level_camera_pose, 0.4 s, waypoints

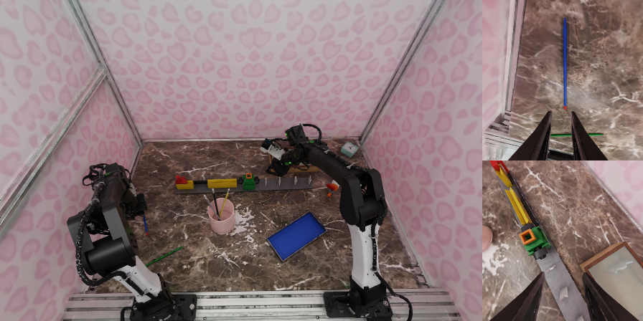R 122 776 605, -54 79 29, 49 2 87, 57. L -392 804 397, -5 100 5, 92 2 39, 29. Camera 883, -1 77 63, 100 1 0
R530694401446579529549502587057 L402701349495600505592502539029

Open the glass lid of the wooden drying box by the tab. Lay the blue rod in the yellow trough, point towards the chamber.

R553689406477574563593499536059 L404705348500600501592500539028
